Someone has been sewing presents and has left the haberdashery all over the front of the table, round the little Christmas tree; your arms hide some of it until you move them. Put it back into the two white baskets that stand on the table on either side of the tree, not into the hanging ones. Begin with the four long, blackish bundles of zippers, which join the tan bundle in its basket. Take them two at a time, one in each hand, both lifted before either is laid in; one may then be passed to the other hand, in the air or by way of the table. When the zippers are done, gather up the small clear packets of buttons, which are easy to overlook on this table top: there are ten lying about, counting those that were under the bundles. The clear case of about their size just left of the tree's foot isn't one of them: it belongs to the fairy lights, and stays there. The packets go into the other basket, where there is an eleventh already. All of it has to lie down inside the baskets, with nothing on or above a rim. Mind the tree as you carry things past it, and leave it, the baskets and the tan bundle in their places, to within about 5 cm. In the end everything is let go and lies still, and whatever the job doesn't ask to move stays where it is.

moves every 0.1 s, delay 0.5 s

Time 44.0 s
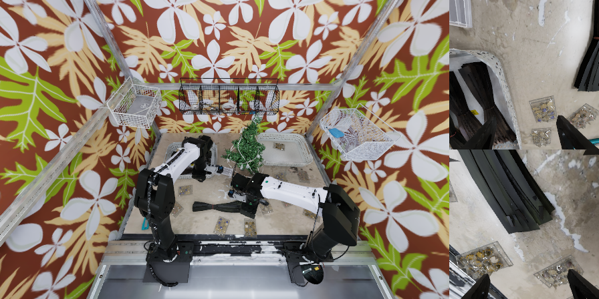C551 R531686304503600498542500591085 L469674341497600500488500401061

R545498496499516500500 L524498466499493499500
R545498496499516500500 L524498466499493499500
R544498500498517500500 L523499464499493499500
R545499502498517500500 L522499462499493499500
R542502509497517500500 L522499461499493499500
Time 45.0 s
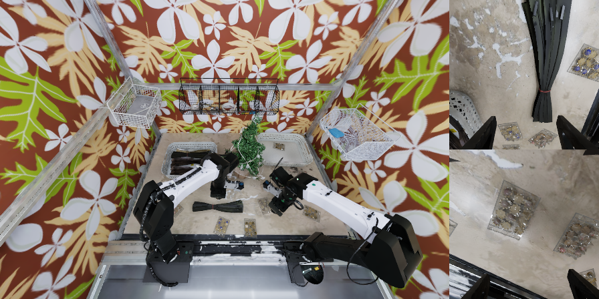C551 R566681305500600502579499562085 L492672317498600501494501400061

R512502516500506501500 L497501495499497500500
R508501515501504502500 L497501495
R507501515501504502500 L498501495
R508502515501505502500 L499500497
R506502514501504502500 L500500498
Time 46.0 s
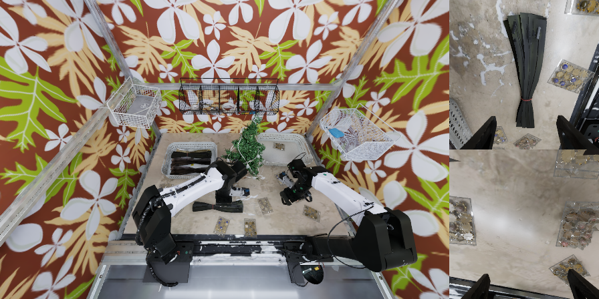C551 R582683313501600498593499538085 L496672309498600501500501400061

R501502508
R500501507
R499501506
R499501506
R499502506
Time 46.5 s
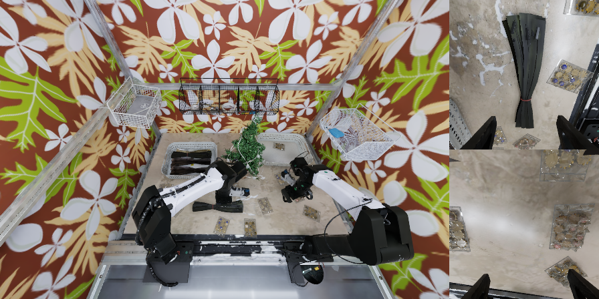C551 R584683315501600498594499533085 L496672309498600500500500400061

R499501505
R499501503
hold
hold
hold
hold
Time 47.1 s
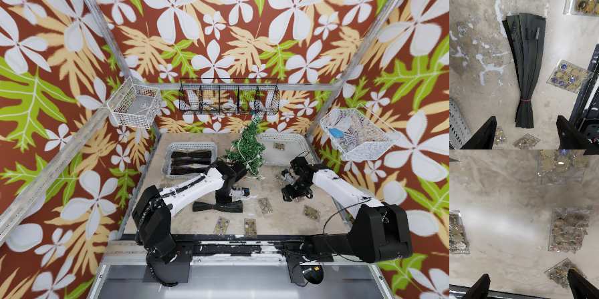C551 R584683317500600499595500532085 L496672309498600500500500400061

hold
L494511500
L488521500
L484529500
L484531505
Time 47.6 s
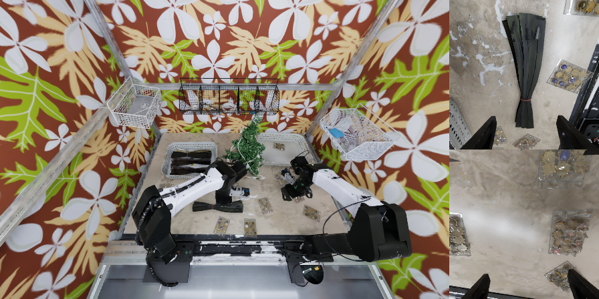C551 R584683317499600499595501533085 L496672309498600500500500400061

L487531507502501497500
L488531508502502496500
L493531508503502496500
L496531509503502496500
L502529509503502497500
L504527509503502497500
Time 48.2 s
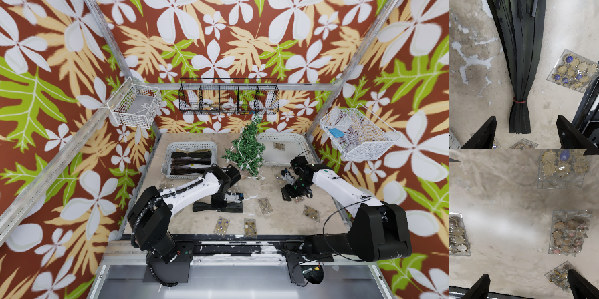C551 R584683317499600499595501533085 L489682307496600498501498400061

L505523508
L503520505
L502517505
L501516504
L499516502
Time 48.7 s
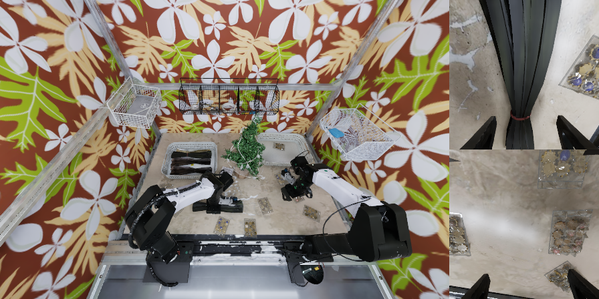C551 R584683317499600499595501533085 L485693307498600499499499400061

L498517501
L498514501498500502460
L498512501498500502460
L497512502499500502460
L497511504500500503476
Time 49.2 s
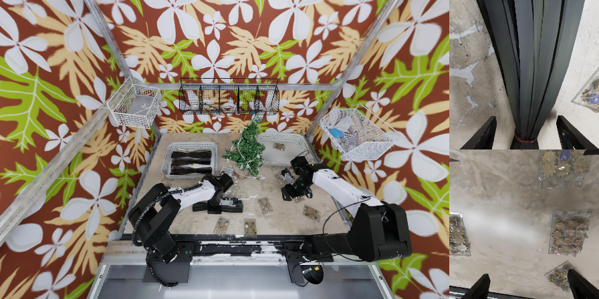C551 R584683317499600499595501533085 L486698308500600502498502400061

L497511504500499503478
L497511505500499503478
L497511505500499503478
L497497505
L497483505
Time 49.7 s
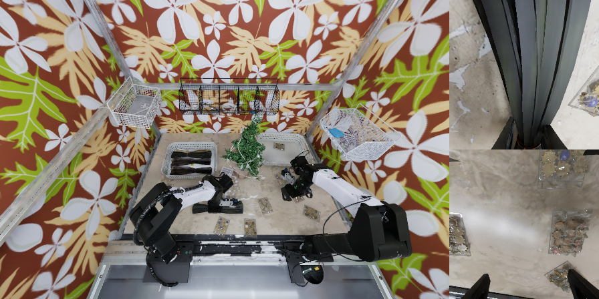C551 R584683317499600499595501533085 L486699307501600499498499400023

L492464514
L489446522
L485440528
L481441526
L483461512499503503490
L486479500497503503490
L491490493497503503490
L495492495499503502490
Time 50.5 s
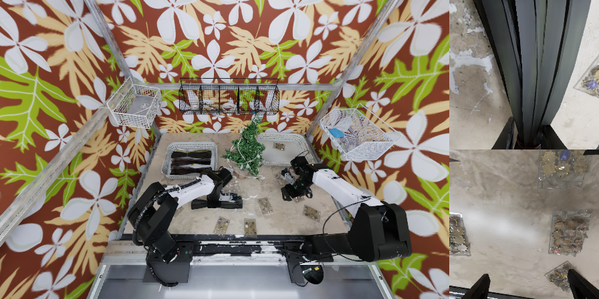C551 R584683317499600499595501533085 L485690313500600500501500400023

L498492498
L499492500
L500492501
L501493502
L501495502
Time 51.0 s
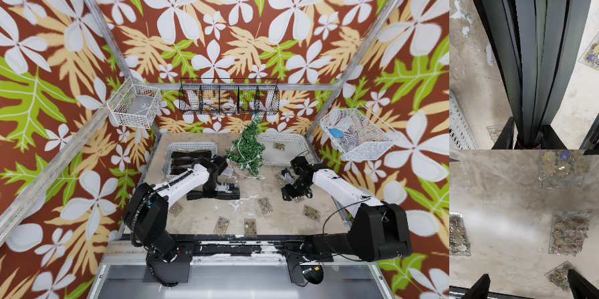C551 R584683317499600499595501533085 L481680318499600499500499400023

L501498501
hold
hold
hold
R490500493500502500500 L493500511
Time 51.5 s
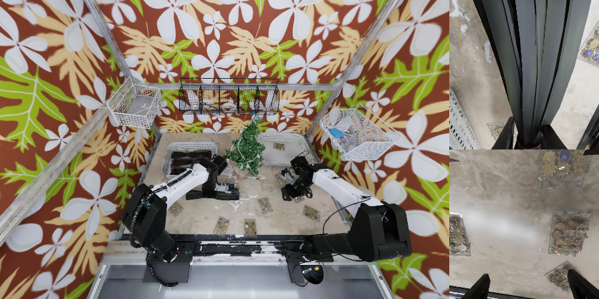C551 R584683317499600499595501533085 L480679318499600500499499400023

R480499486500504500500 L485499522
R470498479500506500500 L479499530500499500490
R465496477502508500500 L475503533
R464496476502511500500 L475507531496501502490
R465497474501513500500 L475509529496502502490
R465497475500513500500 L475508529496502501490
R466497474500514500500 L475507529496502501490
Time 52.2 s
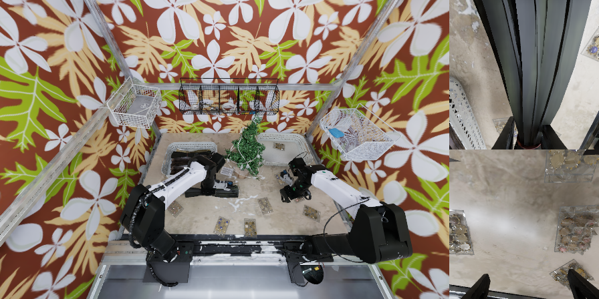C551 R581684315500600498595501532085 L478676322500600502499502400023

R465497475500514500500 L476507530496502501490
R465497475500514500500 L476508529496502501490
R464497476501514500500 L476510528496502501490
R464497478501515500500 L475510527496502501490
R462498480501515500500 L475511528495501500490
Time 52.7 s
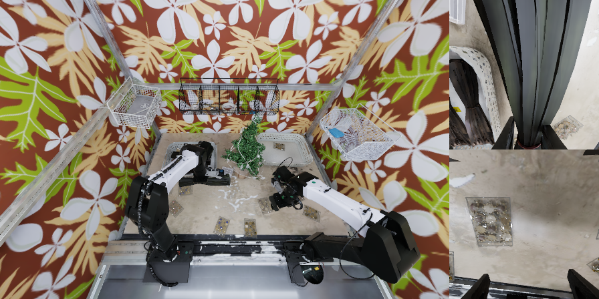C551 R565684305500600499597501526085 L468675336500600503502503400023

R460497484501514500500 L475512528495501500490
R457496486502514501500 L475514527495501500490
R455495486502513502500 L476517526495501500490
R455495486502513502500 L478521525495501500490
R456496486502513502500 L478524526495500500490
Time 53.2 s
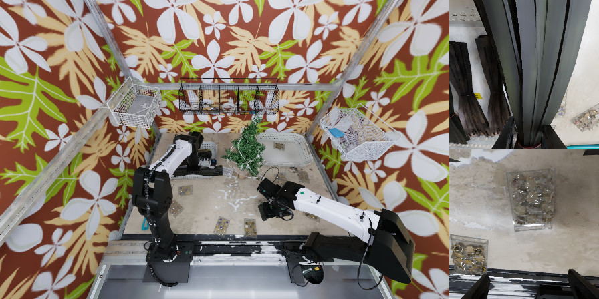C551 R551684294501600498599500516085 L458674351499600504503504400023

R468496491502510502500 L480530524494500500490
R481496497502508502500 L481535522494500500490
R490496501502505502500 L487542512495500500490
R492496502502503502500 L492546504495501499490
R492496502 L497543499496501499490
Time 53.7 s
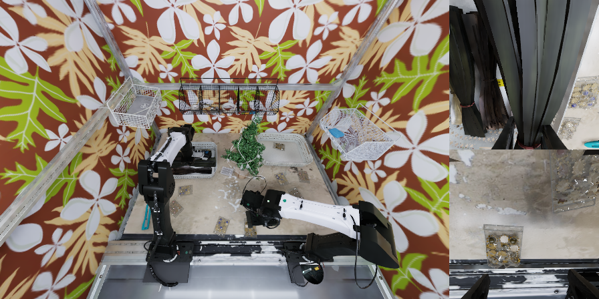C551 R536684286502600498600498506085 L448676365499600504504504400023

R492496502 L499542499496500499490
R493496501 L499536498496500499523
R495498501 L499529498496500499523
L499523497496500499520
L499522495496499499500
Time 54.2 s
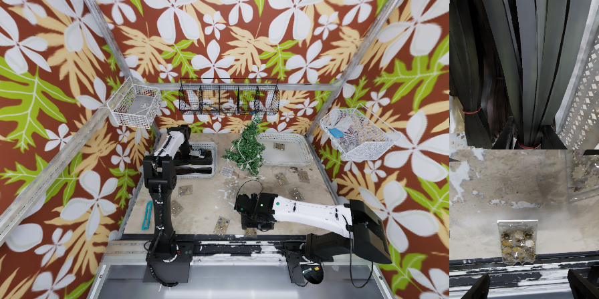C551 R532684284502600498600498498085 L443684372499600503504503400023

L499522494495499499500
L499522493495499499500
L499519494495499499500
L499513495497499499500
L500493498
